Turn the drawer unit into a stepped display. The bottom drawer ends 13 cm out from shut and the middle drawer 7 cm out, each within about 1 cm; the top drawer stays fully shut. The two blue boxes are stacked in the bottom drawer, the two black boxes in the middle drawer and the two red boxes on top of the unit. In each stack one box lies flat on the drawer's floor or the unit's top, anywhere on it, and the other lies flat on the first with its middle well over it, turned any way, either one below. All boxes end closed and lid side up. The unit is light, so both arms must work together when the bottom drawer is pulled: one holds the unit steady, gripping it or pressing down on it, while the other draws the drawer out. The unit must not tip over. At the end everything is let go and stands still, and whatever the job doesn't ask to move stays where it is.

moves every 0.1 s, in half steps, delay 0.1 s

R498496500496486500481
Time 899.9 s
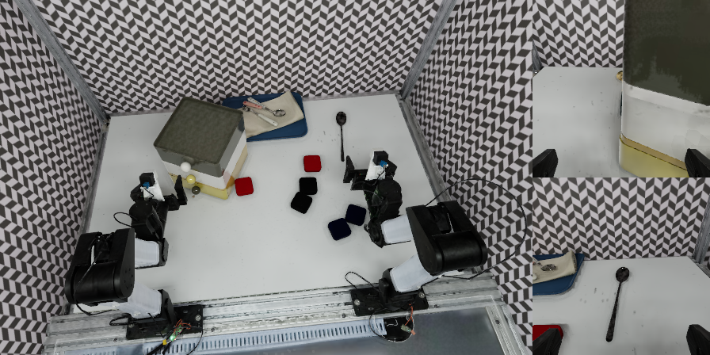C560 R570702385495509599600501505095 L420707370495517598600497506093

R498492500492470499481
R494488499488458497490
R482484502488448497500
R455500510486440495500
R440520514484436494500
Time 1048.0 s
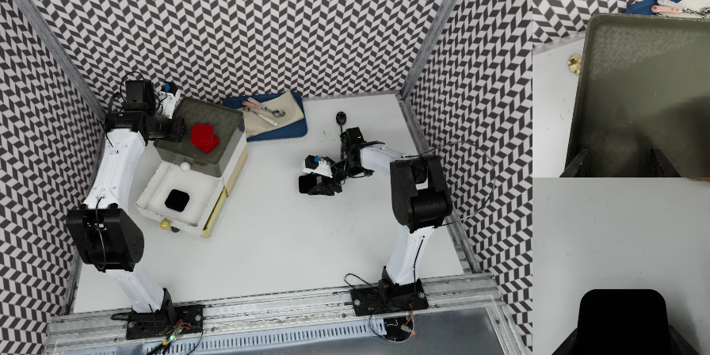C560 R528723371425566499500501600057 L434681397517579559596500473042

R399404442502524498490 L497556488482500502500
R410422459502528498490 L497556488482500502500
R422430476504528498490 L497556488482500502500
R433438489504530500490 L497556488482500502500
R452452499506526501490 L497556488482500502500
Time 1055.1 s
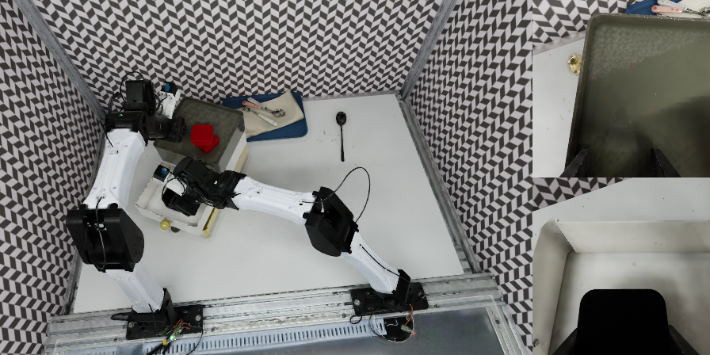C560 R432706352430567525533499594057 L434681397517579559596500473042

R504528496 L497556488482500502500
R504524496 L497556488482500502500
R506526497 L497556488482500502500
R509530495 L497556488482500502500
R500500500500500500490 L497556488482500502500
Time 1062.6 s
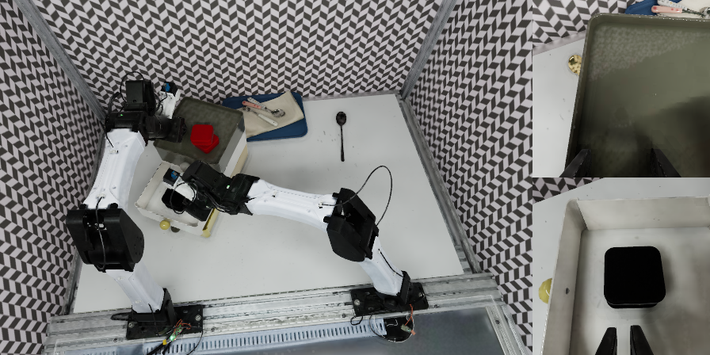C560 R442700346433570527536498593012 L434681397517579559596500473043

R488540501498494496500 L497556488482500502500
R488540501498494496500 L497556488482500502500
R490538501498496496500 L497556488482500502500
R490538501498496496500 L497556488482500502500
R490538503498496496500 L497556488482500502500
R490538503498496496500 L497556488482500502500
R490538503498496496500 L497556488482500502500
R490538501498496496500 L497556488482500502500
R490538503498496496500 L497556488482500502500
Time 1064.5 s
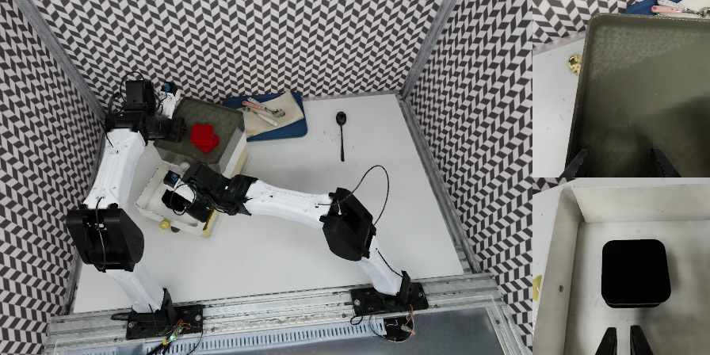C560 R441704346434571525535499594012 L434681397517579559596500473043

R494510503 L497556488482500502500
R494500503 L497556488482500502500
R496492504 L497556488482500502500
R496490504 L497556488482500502500
R496492504 L497556488482500502500
R496492504 L497556488482500502500
R496474504 L497556488482500502500
R496458502 L497556488482500502500
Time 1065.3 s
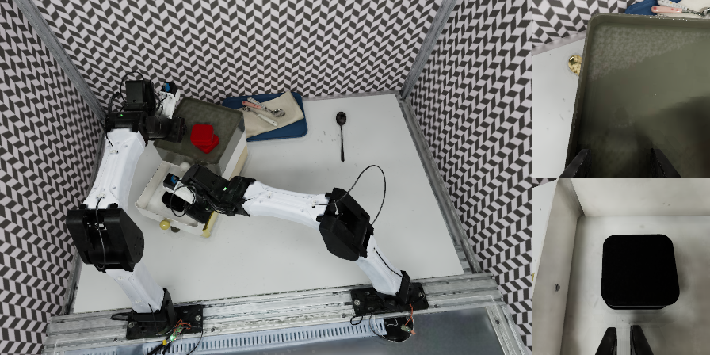C560 R441706346435572524534499594012 L434681397517579559596500473043

R496438500502500504500 L497556488482500502500
R500432496 L497556488482500502500
R500442478500500500500 L497556488482500502500
R498448462 L497556488482500502500
R494470443500500498500 L497556488482500502500
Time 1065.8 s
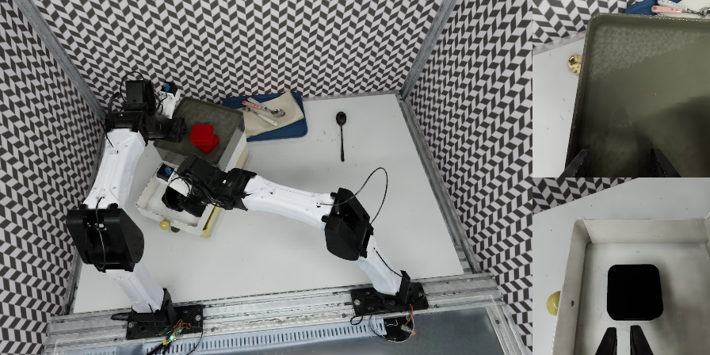C560 R438696347432569525534498594012 L434681397517579559596500473043

R488480422500500500500 L497556488482500502500
R484486416 L497556488482500502500
R486486420500506504500 L497556488482500502500
R487486432501508506500 L497556488482500502500
R488484439501508508500 L497556488482500502500
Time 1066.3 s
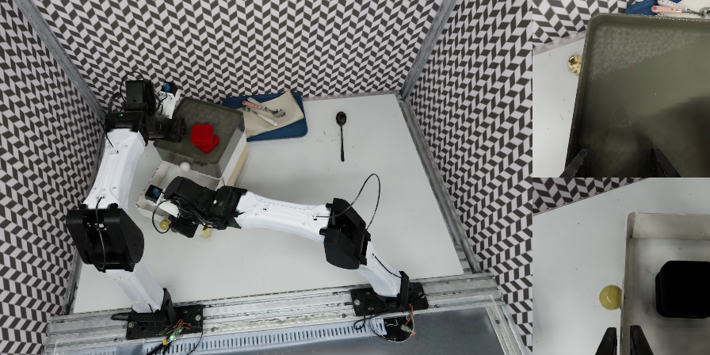C560 R434697331433570522530498595012 L434681397517579559596500473043

R492496461501508506500 L497556488482500502500
R498504480502508504500 L497556488482500502500
R503510494500508502500 L497556488482500502500
R504504500500508502500 L497556488482500502500
R502506500500508500500 L497556488482500502500
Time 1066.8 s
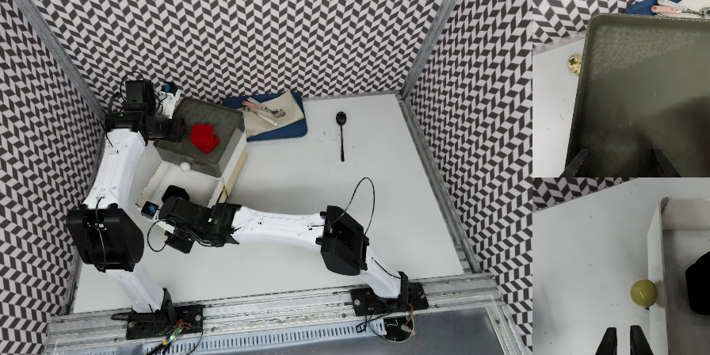C560 R433701325433571523531498595012 L434681397517579559596500473043

R502512498500506500500 L497556488482500502500
R502518498 L497556488482500502500
R502524496500504496500 L497556488482500502500
R502526496498504496500 L497556488482500502500
R502526496498504496500 L497556488482500502500
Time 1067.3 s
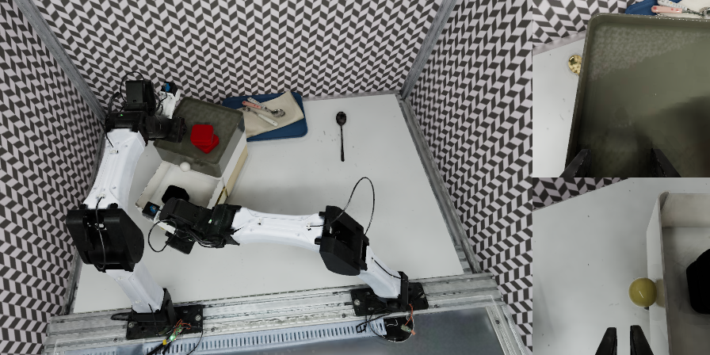C560 R433703325433571523531498595012 L434681397517579559596500473043

R502530496498504496500 L497556488482500502500
R502528496498504496500 L497556488482500502500
R502524496 L497556488482500502500
R502518496 L497556488482500502500
R505514494 L497556488482500502500
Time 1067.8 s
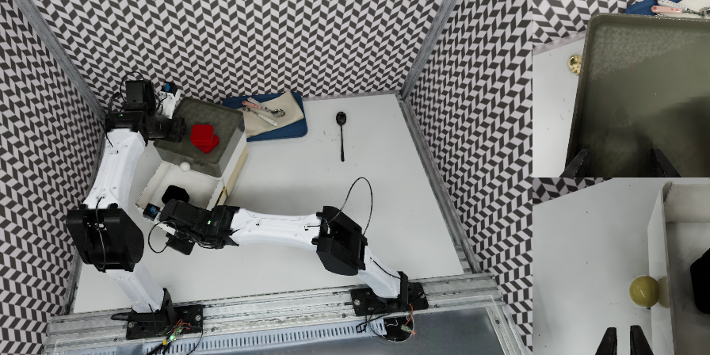C560 R432705325434571523532498595012 L434681397517579559596500473043

R505512494 L497556488482500502500
R504512496 L497556488482500502500
R504512496 L497556488482500502500
R504512496 L497556488482500502500
R502512496 L497556488482500502500
R505512494 L497556488482500502500
R504512496 L497556488482500502500
R504512496 L497556488482500502500
R504512496 L497556488482500502500
R504512496 L497556488482500502500
R504512496 L497556488482500502500
R502510496 L497556488482500502500
R500506496 L497556488482500502500
R500504496 L497556488482500502500
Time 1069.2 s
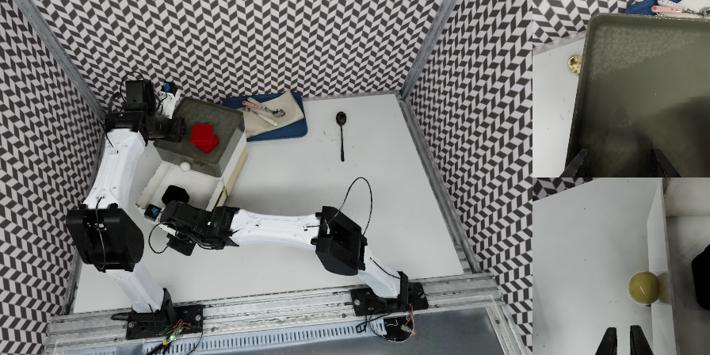C560 R433706325435572524533499594012 L434681397517579559596500473043

R500504498 L497556488482500502500
L497556488482500502500
L497556488482500502500
L497556488482500502500
R503504506500514498500 L497556488482500502500
R507504513500530498500 L497556488482500502500
R512506523500540498500 L497556488482500502500
R515502534500544500500 L497556488482500502500
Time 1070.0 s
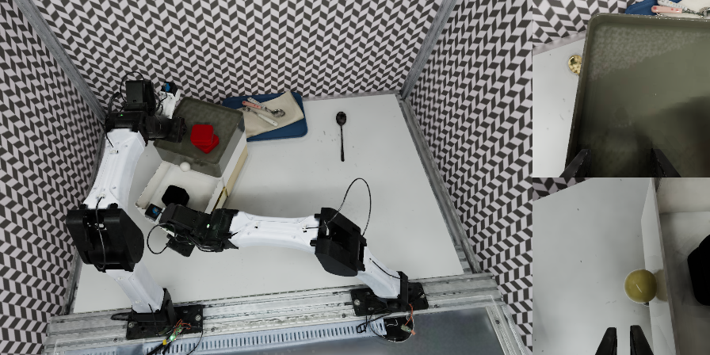C560 R433707325437572528540498592012 L434681397517579559596500473043

R519496550502538500500 L497556488482500502500
R520488564502530502500 L497556488482500502500
R523484573502520502500 L497556488482500502500
R524484579502514500500 L497556488482500502500
R526484583502510500500 L497556488482500502500
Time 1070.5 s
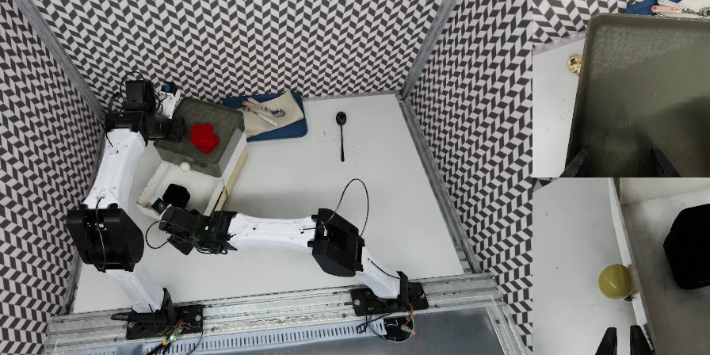C560 R436709332443573539555498583012 L434681397517579559596500473043

R525484575502506500500 L497556488482500502500
R518484558 L497556488482500502500
R511484535 L497556488482500502500
R507482527 L497556488482500502500
R508482525 L497556488482500502500
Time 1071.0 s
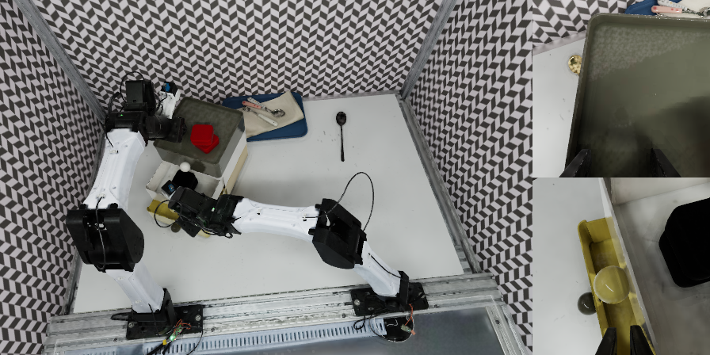C560 R439710342445573541559498581012 L434681397517579559596500473043

R509482529 L497556488482500502500
R511482533 L497556488482500502500
R511482533 L497556488482500502500
R511482533 L497556488482500502500
R509482529 L497556488482500502500
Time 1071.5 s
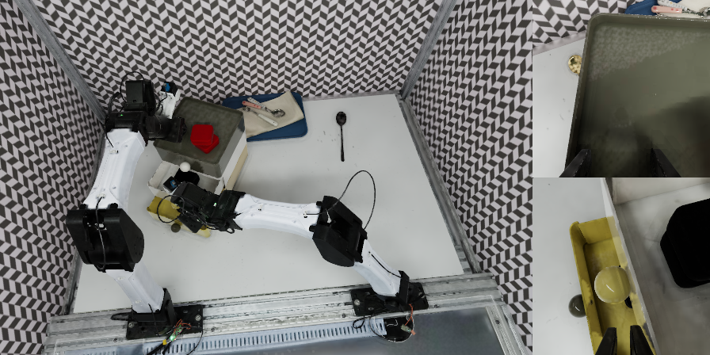C560 R440710345445573541558498581012 L434681397517579559596500473043

R506482523 L497556488482500502500
R504482519 L497556488482500502500
R505482515 L497556488482500502500
R503482514 L497556488482500502500
R503482514 L497556488482500502500
R503482514 L497556488482500502500
R505482515 L497556488482500502500
R503482514 L497556488482500502500
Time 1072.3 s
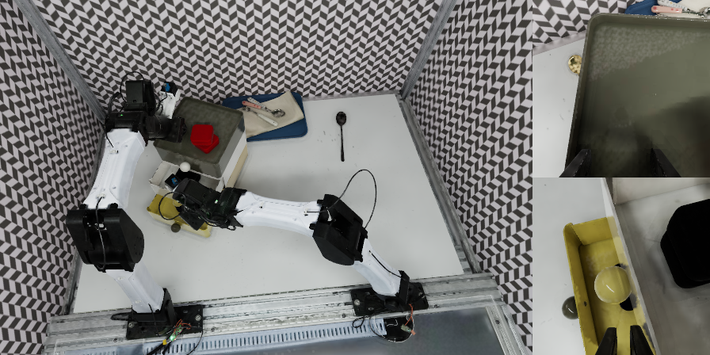C560 R441710346445573541558498582012 L434681397517579559596500473043

R503482512 L497556488482500502500
R503482510 L497556488482500502500
R503482510 L497556488482500502500
R503482510 L497556488482500502500
R501482510 L497556488482500502500
R501482510 L497556488482500502500
R501482508 L497556488482500502500
R501482508 L497556488482500502500
